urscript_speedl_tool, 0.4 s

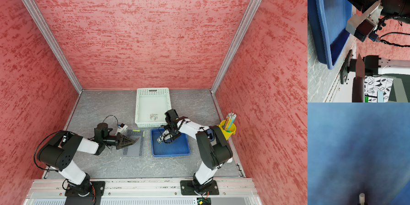R 107 866 445, -12 96 24, -58 -27 77, 3. L -126 786 349, 99 13 -4, 14 -99 2, 10. Camera 888, 0 77 64, 100 0 0

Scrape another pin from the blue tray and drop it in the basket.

speedl(in_tool([0.112, 0.031, -0.099, 0.05, 0.10, 0.72]), a=5) # right
rq_move(255) # right
speedl(in_tool([0.000, 0.000, 0.000, 0.00, 0.00, 0.00]), a=5) # left
rq_move(255) # left
